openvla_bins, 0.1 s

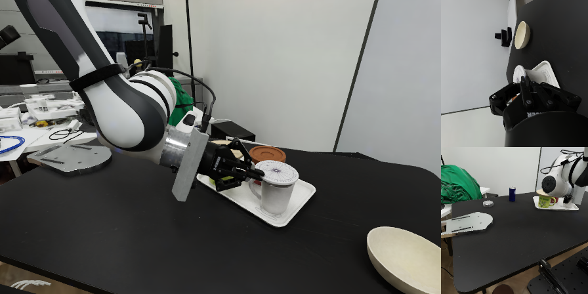R 86 64 496, 94 31 16, -35 90 28, 9. Camera 392, 3 -90 -43

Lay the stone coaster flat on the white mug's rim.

128 129 129 128 128 128 0
